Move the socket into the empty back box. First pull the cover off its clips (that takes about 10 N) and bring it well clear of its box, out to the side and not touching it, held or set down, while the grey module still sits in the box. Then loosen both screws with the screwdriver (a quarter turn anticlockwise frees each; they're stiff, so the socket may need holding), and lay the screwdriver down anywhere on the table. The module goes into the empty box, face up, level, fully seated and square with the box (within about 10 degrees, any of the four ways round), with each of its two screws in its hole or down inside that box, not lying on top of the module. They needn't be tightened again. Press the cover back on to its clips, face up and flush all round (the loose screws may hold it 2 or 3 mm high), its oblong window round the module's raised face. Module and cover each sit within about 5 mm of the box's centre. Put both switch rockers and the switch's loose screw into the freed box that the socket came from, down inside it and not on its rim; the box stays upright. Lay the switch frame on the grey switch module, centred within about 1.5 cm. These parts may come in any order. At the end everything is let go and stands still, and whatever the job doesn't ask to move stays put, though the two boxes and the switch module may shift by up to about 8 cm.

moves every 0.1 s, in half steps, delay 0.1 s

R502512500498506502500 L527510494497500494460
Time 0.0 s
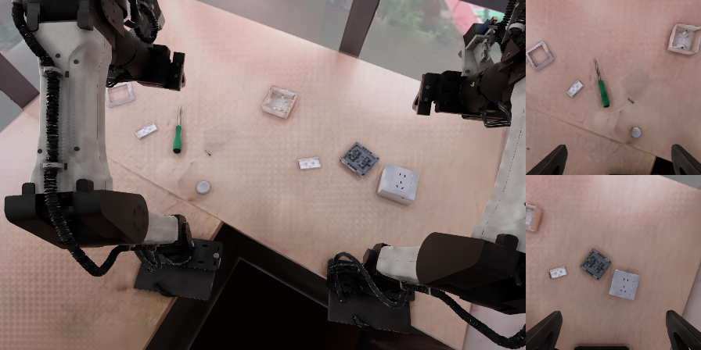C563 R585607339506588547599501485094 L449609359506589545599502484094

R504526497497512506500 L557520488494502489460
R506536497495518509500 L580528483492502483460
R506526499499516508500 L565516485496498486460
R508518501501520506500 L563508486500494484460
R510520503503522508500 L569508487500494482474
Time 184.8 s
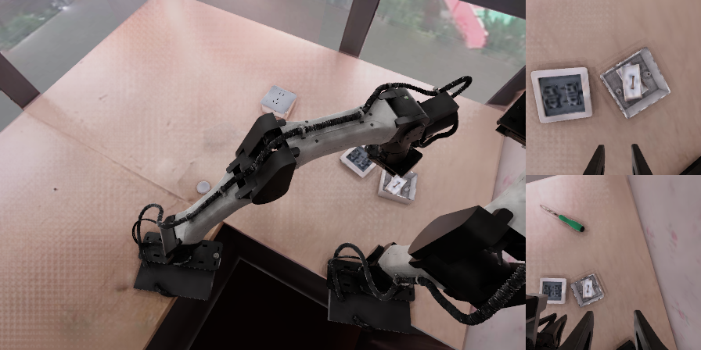C563 R617610325533588534571500430036 L575653334531594510563487424024

L451466525506504485500
L442470522504506485500
L424468522504506487500
L445456525506504483500
L447452527508504481500
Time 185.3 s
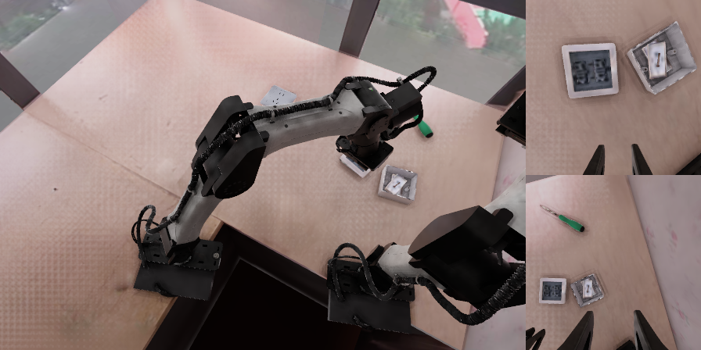C563 R617610325533588534571500430036 L561653337531595510564487424024

L440460522506506483500
L422470520504506487500
L438470518505504489500
L438468518504504487500
L434470517504506487500
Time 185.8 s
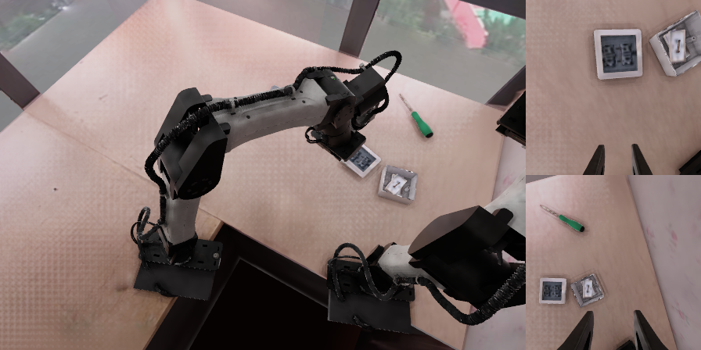C563 R617610325533588534571500430036 L548650340533594511564486424024

L417476515503506490500
L432474517505506489500
L435474515505506489500
L433478509505508489500
L424484508503506492500
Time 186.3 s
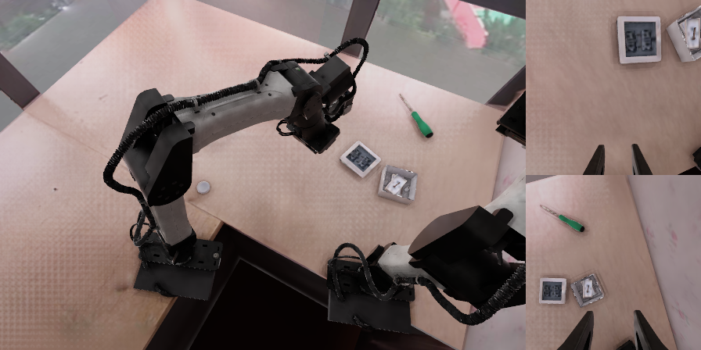C563 R617610325533588534571500430036 L533648343534593510563485424024

L431482509505506491500
L444482507505508491500
L454486500503508494500
L459490497501508494500
L463492495501506494500
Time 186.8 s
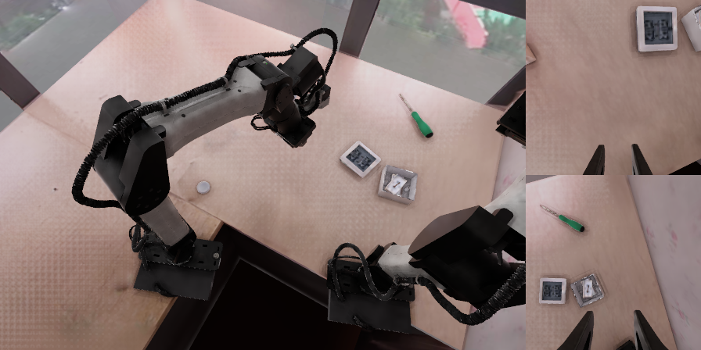C563 R617610325533588534571500430036 L523646347536593512563486424024

L467494492499506496500
L468492490499506496500
L470492490499506496500
L468494488499504496500
L468494488
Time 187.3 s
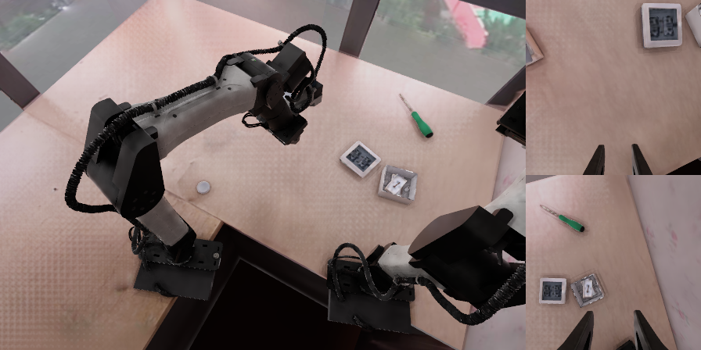C563 R617610325533588534571500430036 L519645348536592512562486423024

L474496487
L480496487
L484496486
L484496486
L484496486
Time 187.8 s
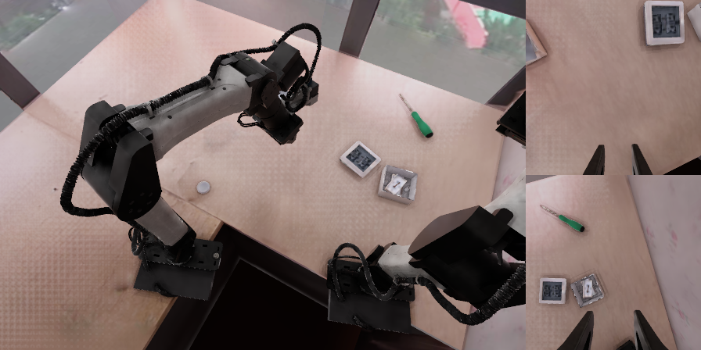C563 R617610325533588534571500430036 L517645348537592512562485423024

L489496489
L495496493
hold
hold
hold
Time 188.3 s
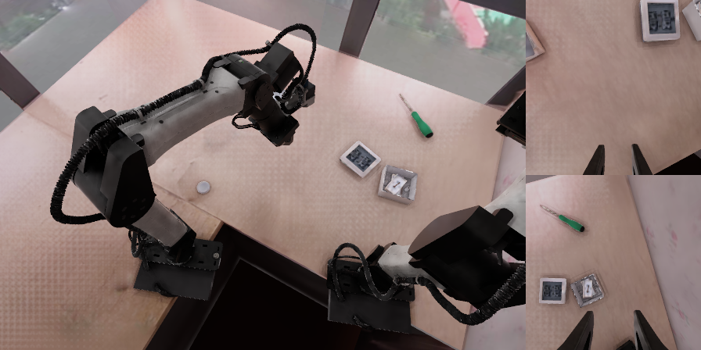C563 R617610325532588534571500430036 L516645346538592511561484422024

hold
hold
L500508530503498504540
L500516561503494506540
L501522587505492507540
L506518578505494507530
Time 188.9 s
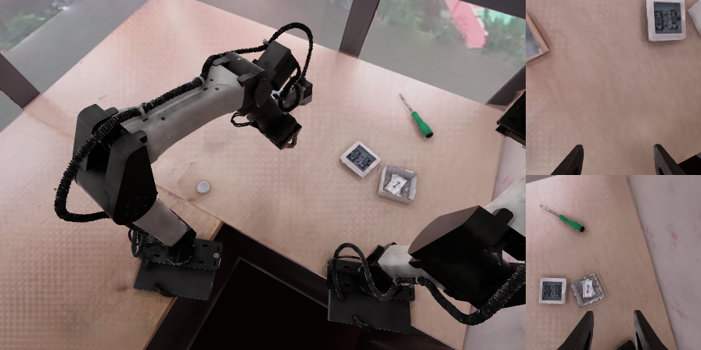C563 R617610325532588534571500430036 L515647351536592511563484424073

L509516582509494507520
L510512591511492509506
L511516610513490510500
L506518594511490511500
L502522591511490511500
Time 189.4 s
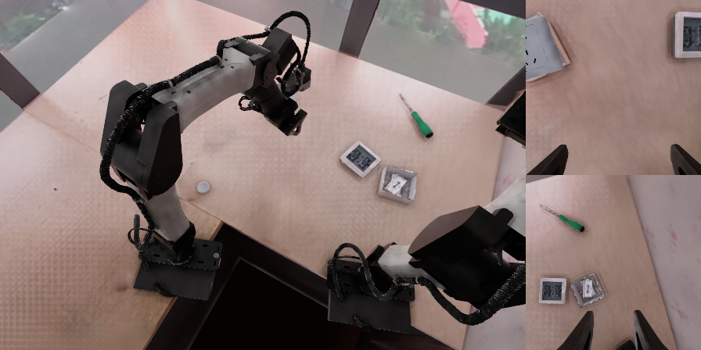C563 R617610325532588534571500430036 L515650365533594513567487427092

L503520596513488510500
L505520612514486512500
L503520596511488511500
L501524595512486513500
L496528593510484513500
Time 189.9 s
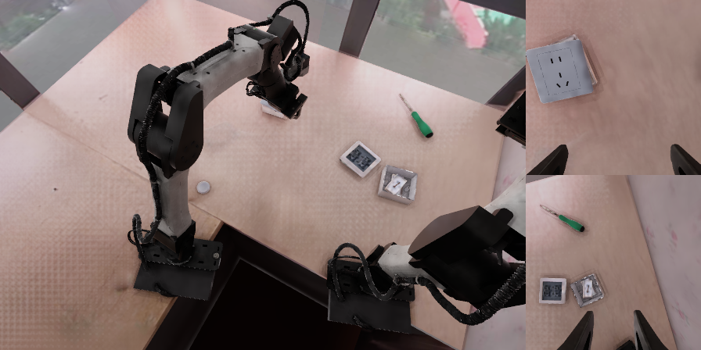C563 R617610325532588534571500430036 L516653379529594518572491431092

L498530607510482513500
L494530588508482513500
L490536576504480512500
L490536564504480512500
L495536565503478510500
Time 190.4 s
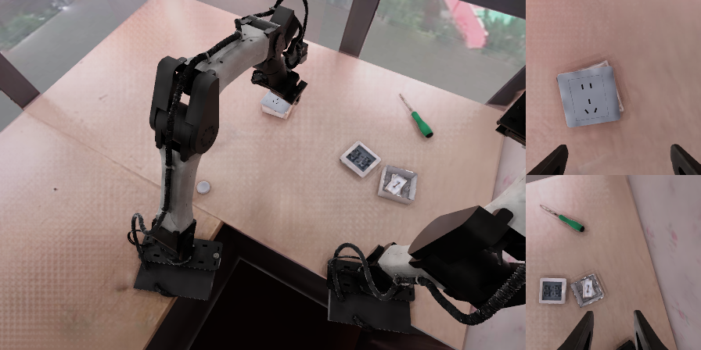C563 R617610325532588534571500430036 L517656393525594524576496435092

L492536558501478510500
L491534552501480510500
L490530544501482508500
L491530538501484508500
L491530536501484508500
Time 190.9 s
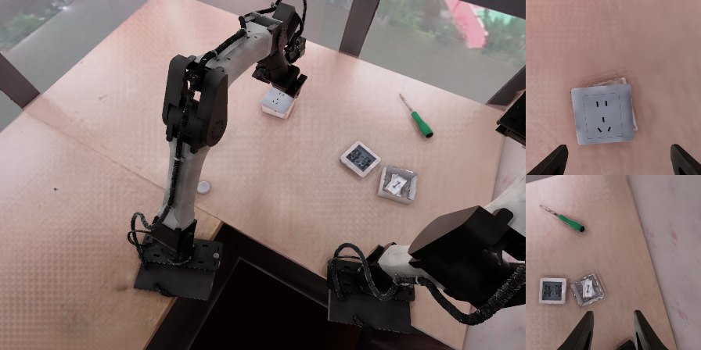C563 R617610325532588534571500430036 L516659400523594526580497440092

L492528531501486508500
L494530529501488508500
L494534527501488508500
L493536525501490508500
L493532525501490508500
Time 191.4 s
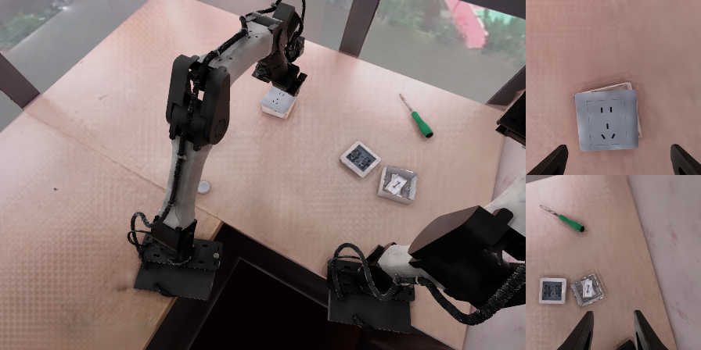C563 R617610325532588534571500430036 L516661402522594526581497442092

L493526525503490508500
L493524525503490508500
L495522523503490508500
L495522523503490508500
L494520517503492506500
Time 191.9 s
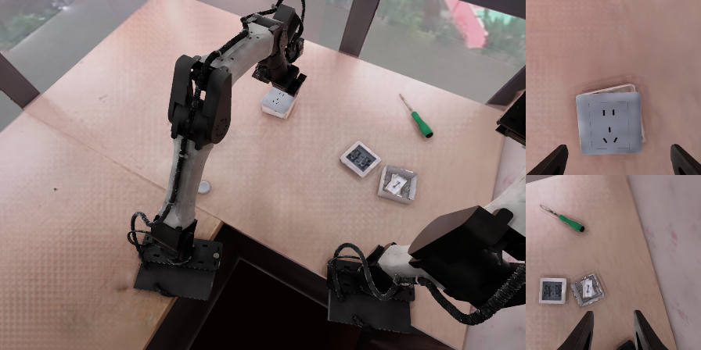C563 R617610325532588534571500430036 L516662404520594526583498444092

L495512511503496504500
L499502508
L503498506
L503498506
L504498503
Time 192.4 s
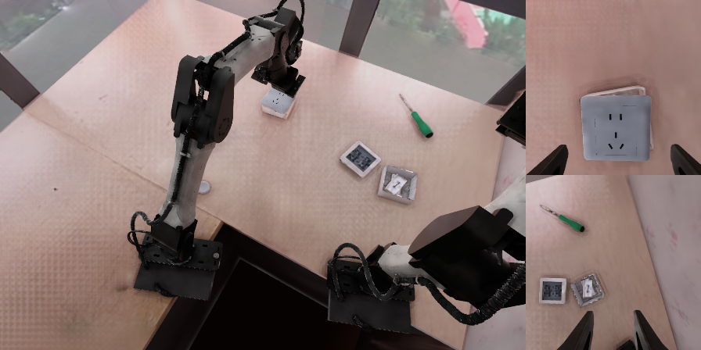C563 R617610325532588533571500430036 L515664405517595527584501446092

L504498503
L502500502
hold
hold
hold
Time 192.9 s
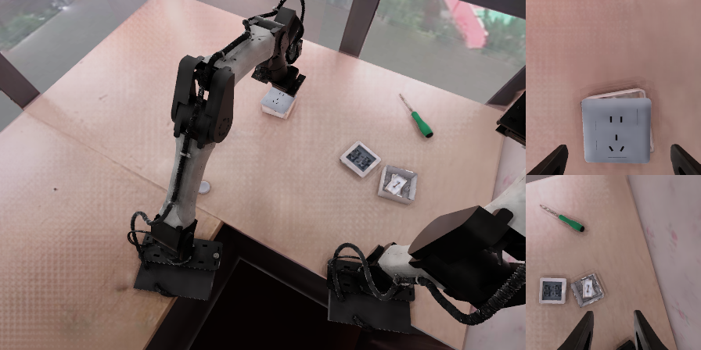C563 R617610325532588533571500430036 L515664405517594528584501446092

hold
L498500500505500495500
L496500503513500492500
L494500499511500492500
L496478499509500493500
L503446510515502490500
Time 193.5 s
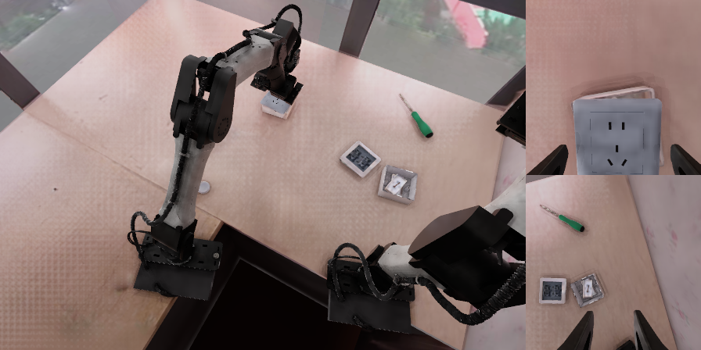C563 R617610325532588533571500430036 L514671405517595528584501446092

L505442509513502490500
L502446502511502492500
L500452498509502495500
L500458498507502495500
L502474498
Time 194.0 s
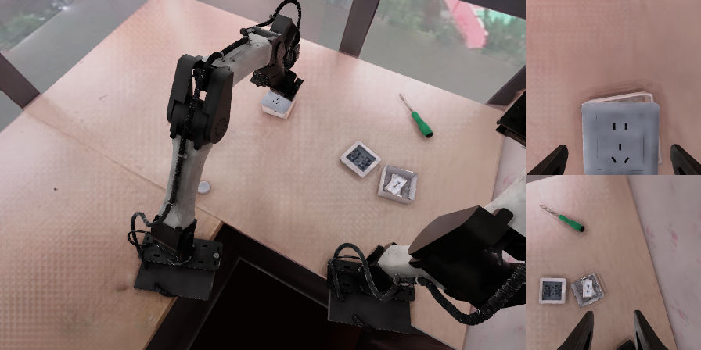C563 R617610325532588533571500430036 L514665406520592533584501446092

L502494498
L499508496
L499512494
L499510494
L501508496
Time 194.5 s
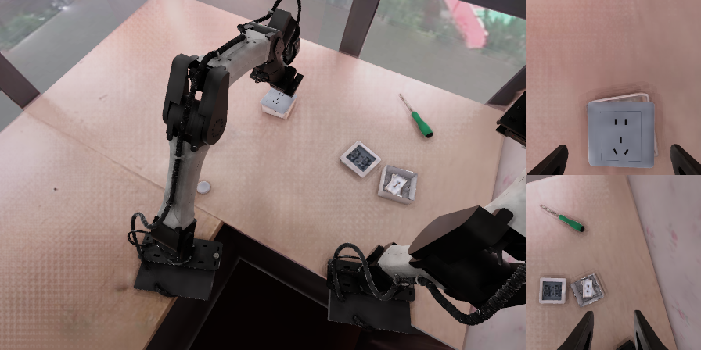C563 R617610325532588533571500430036 L514664406520592534584501446092

L502504498
L502504500
hold
hold
hold
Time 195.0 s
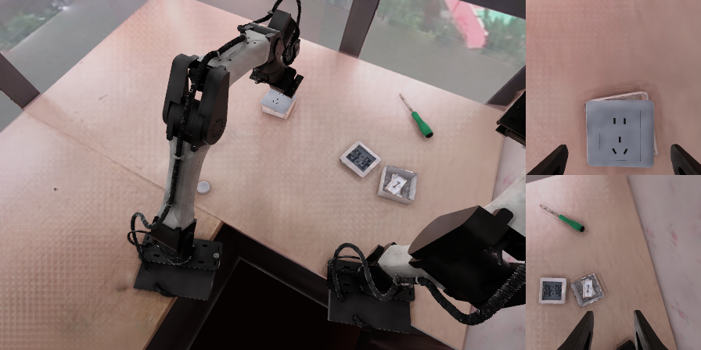C563 R617610325532588533571500430036 L514664406521592534584501446092

L502506500
L502510500498498502500
L500526498494498503500
L499536496492500503500
L499546496491500505500
L499546496491498505500
L499550496491498505500
L499546496491498505500
L497544496491498505500
L497546494491498505500
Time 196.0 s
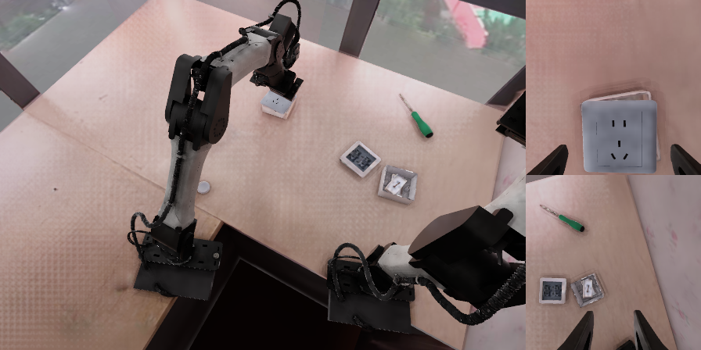C563 R617610325532588533571500430036 L514668405520593531584501446093

L499546494491498505500
L497544494491498505500
L497540496493498505500
L497534496493498505500
L499530496494498503500
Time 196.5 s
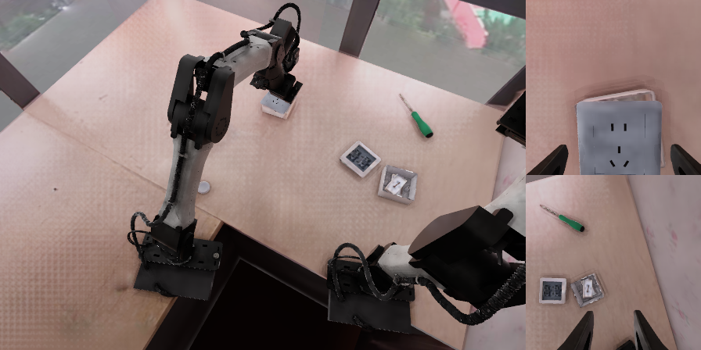C563 R617610325532588533571500430036 L514670405519594529584500446093

L499528496494498503500
L499528496494498503500
L499528496494498503500
L499524496494498503500
L500516498
L500504500
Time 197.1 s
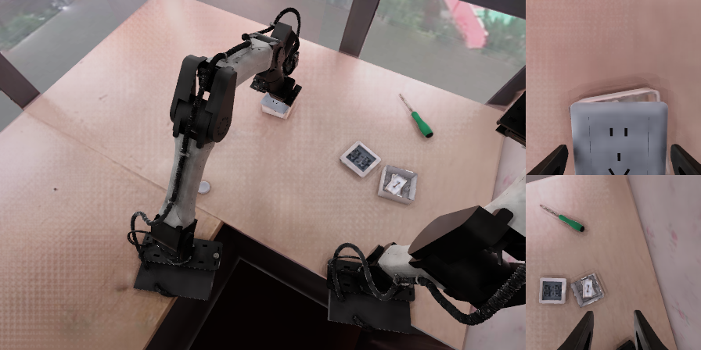C563 R617610325532588533571500430036 L514674404517595527584500445093

hold
L502494502
L500494502
L500496502
hold
hold
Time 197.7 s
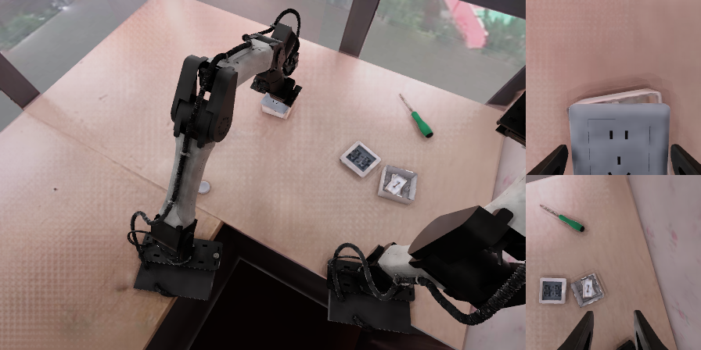C563 R617610325532588533571500430036 L514674405518595527584500446093

hold
hold
hold
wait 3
L500500500500500500477
L500500500500500500477
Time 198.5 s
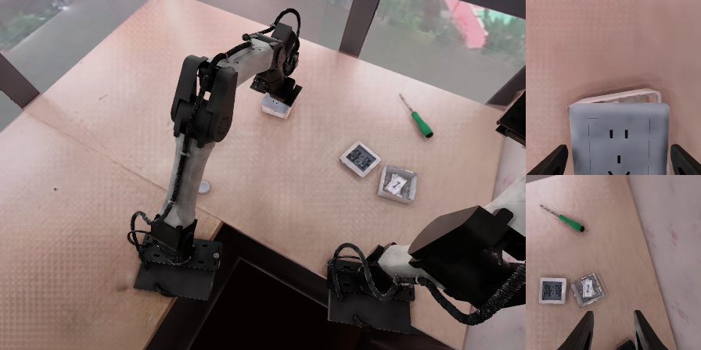C563 R617610325532588533571500430036 L514674405517595527584500446085

L500500500500500500485
L500500500500500500485
L500500500500502500485
L500492500502500500490
L502484502504500499490
L503474504506500497490
L501464506508500497490
L503466506508492497490
L509466505508482497490
L511468507508474497490
L513468506508470497490
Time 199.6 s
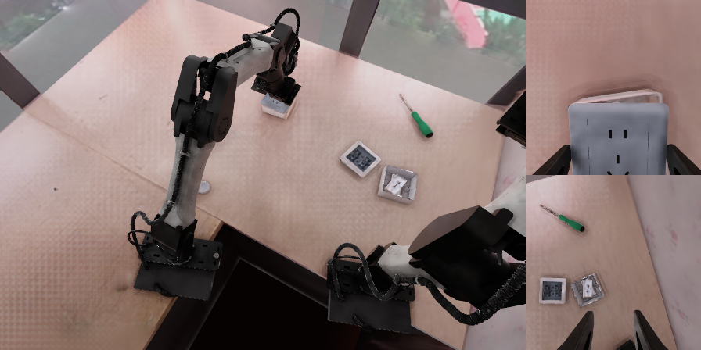C563 R617610325532588533571500430036 L514674405517595527587499451085

L513470506508478499490
L507472507508486499490
L501478508506492501490
L499480508506494501490
L499480508506496501490
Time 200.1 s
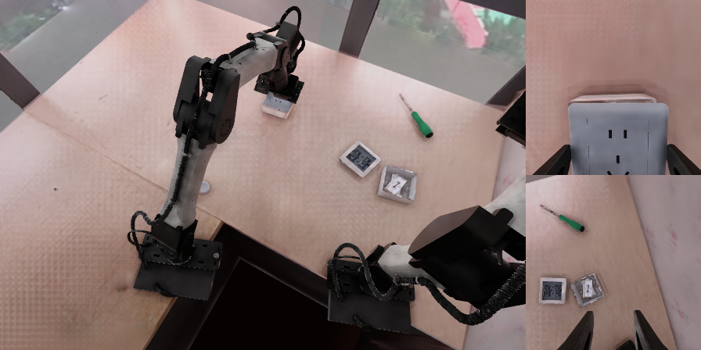C563 R617610325532588533571500430036 L516672405515594529591498459085

L499482508506498501490
L501484506506498501490
L503486506
L503486504
L504488503
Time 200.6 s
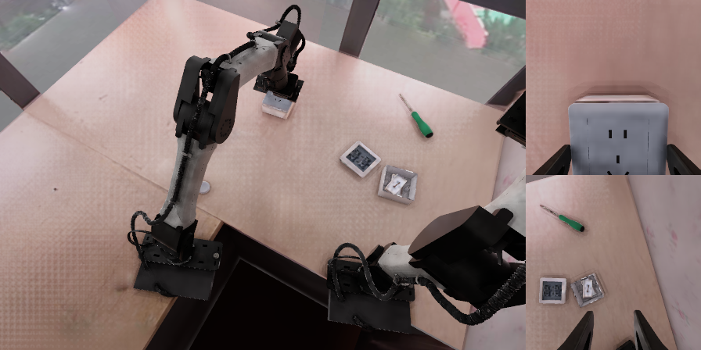C563 R617610325532588533571500430036 L515672405513594530592500460085

L504488503
L504488503
L503488504
L503488504
L503488504
L503488504
L503488504
L503490504
L503488504
L503490504
L502490502
L502494502
hold
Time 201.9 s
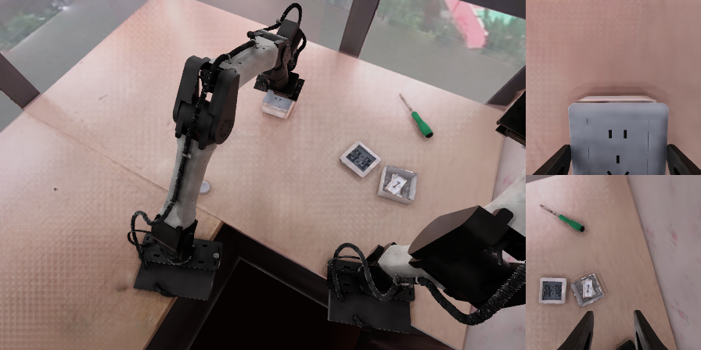C563 R617610325532588533571500430036 L515670406514594532592500460085

hold
L500506498
L500506498
L500506498
L500506498
L500506498
L500506498
L500504498
L496510499
L494514499496500503490
L494522499
L494528497494500503490
L494532497492500503490
L491536495493500505490
L491542493491500505490
L491546493491500505490
L491544493491500505490
L491544493491500505490
L491544493491500505490
L491544493491500505490
L491544493491500505490
L491544493491500505490
L491538495493500505490
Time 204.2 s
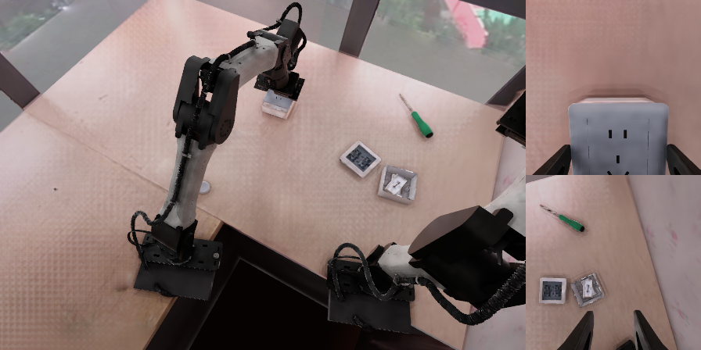C563 R617610325532588533571500430036 L515672406514594531592500460085

L493524495494500503490
L496508497
L497508496
L497508496
L497508496
L499508496
L499508496
L499506496
L499506496
L499506496
L497506496
L497506496
L497506496498500500514
L499506496498500500509
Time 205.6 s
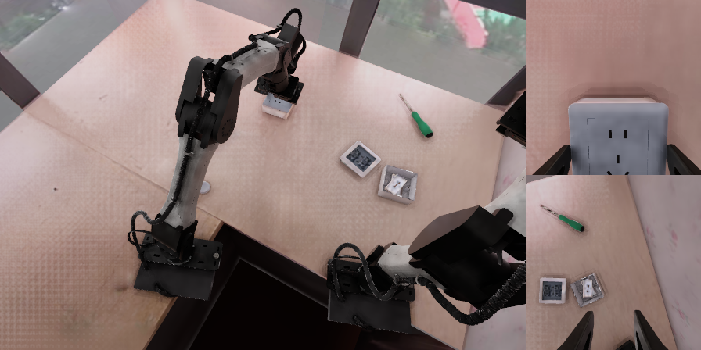C563 R617610325532588533571500430036 L515674405513595530592500460086

L499506496498500500507
hold
L500486502
L503482504
L503470506506500497500
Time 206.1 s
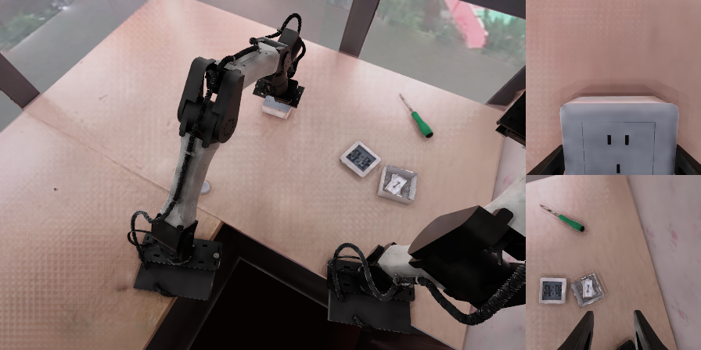C563 R617610325532588533571500430036 L515677405512595528592500460092

L503460506508500497500
L505440509511500494500
L506420511515500492500
L505388507521500489500
L504358503526500486500
L496338486528502484500
L488336473526502484500
L491378479521500489500
L499422490513500492500
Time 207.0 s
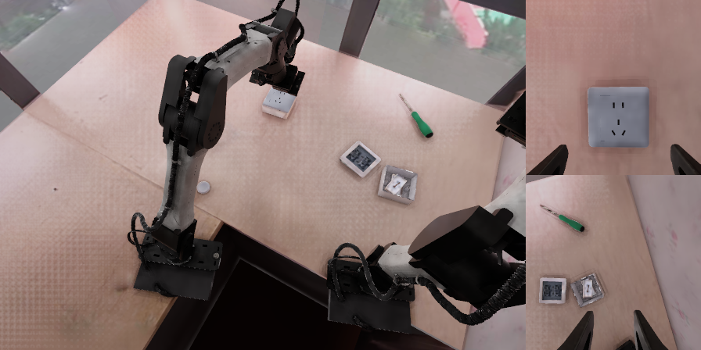C563 R617610325532589533571500430036 L514655402518590539592499460092

L499462496508500497500
L497480496
L499480496
L500476500
L500474500
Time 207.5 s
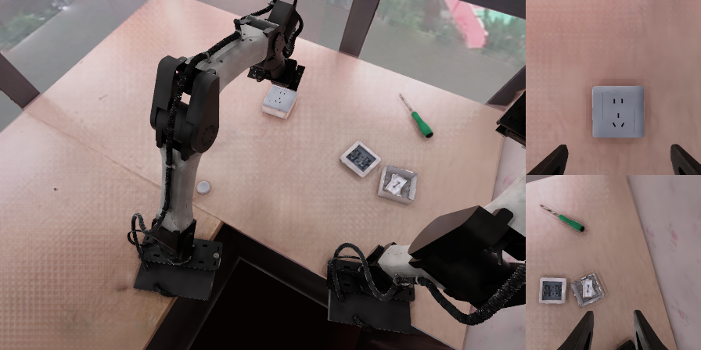C563 R617610325532589533571500430036 L513653402519590540592499460092

L500474500
L500476500
L500482500
L500492500
hold
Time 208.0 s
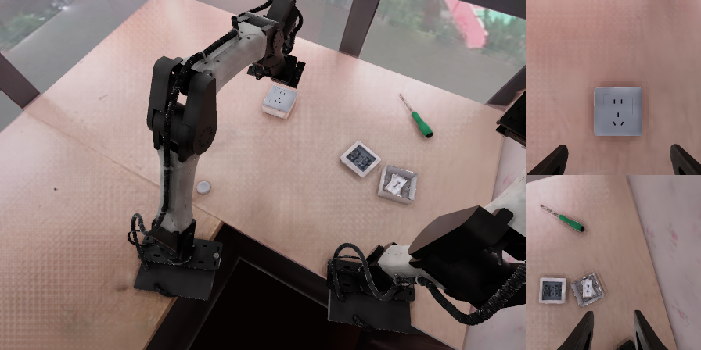C563 R617610325532589533571500430036 L513650402520588542592498460092

hold
hold
hold
hold
hold
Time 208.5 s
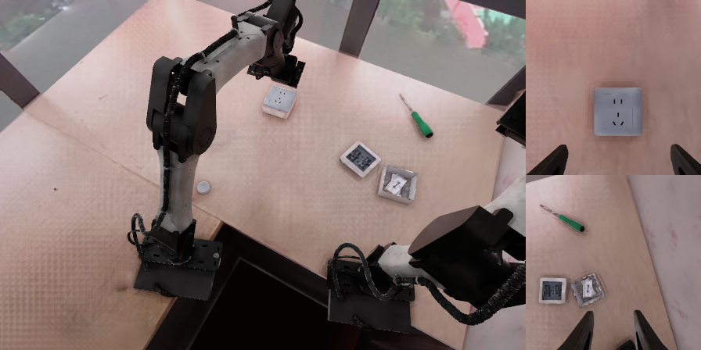C563 R617610325532589533571500430036 L513650402520588542592498460092

hold
hold
hold
hold
hold
